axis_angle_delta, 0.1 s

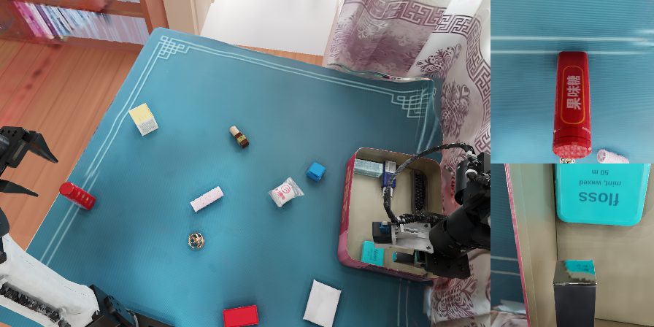R 281 -262 74, -17 -1 -99, 98 9 -17, 15. L 203 456 132, 1 -37 -93, 100 2 1, 67. Camera 94 18 699, 40 13 -91, 30 -95 0

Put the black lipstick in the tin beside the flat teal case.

right position: 0.4 -0.1 -2.6; rotation: -0.02 -1.00 -0.01 0.3; gripper: 0.8
left position: 0.0 0.0 0.0; rotation: 0.12 -0.99 -0.01 0.1; gripper: 6.8
